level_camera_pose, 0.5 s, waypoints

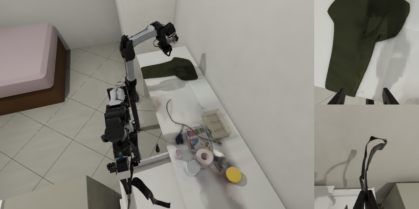R -90 572 63, 23 28 -93, -97 -5 -25, 7. L 76 815 1028, 27 95 19, 50 3 -86, 50. Camera 1061, 0 83 56, 100 0 0
R478643266523528407403495475007 L519704507527595519550503414050

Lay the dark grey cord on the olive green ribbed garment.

R478662265522537410403495475000 L533709495528595513533503406050
